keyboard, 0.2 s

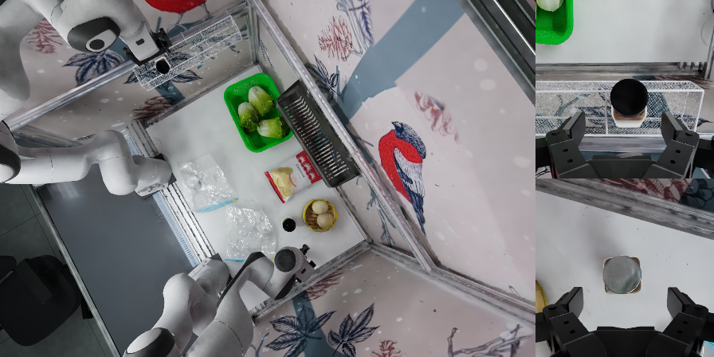R 135 1034 -269, 25 94 -22, -68 1 -73, 78. L -383 719 484, -9 99 14, -86 -1 -51, 70. Camera 1177, 0 100 9, 100 0 0

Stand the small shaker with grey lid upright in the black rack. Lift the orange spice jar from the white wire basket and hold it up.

R> a2 r1 L> a4 f1 w5
